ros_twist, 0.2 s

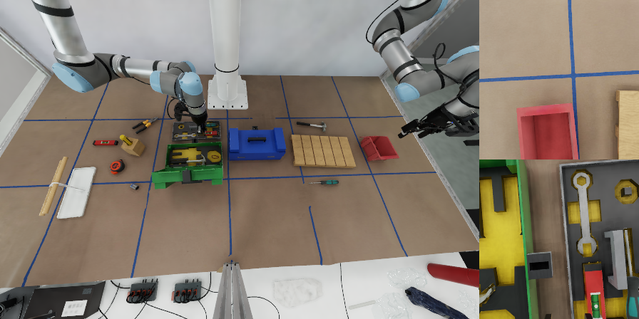R 359 -130 93, 0 0 -100, -100 5 0, 35. L 510 807 241, 3 4 -100, -6 -100 -4, 88. Camera 856 -3 807, -42 7 -91, 6 100 5

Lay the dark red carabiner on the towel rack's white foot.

right_twist: {linear: {x: 0.200, y: 0.164, z: 0.046}, angular: {x: 0.00, y: 0.00, z: -0.24}}
right_gripper: {position: 0.034}
left_twist: {linear: {x: 0.000, y: 0.000, z: 0.000}, angular: {x: 0.00, y: 0.00, z: 0.00}}
left_gripper: {position: 0.088}
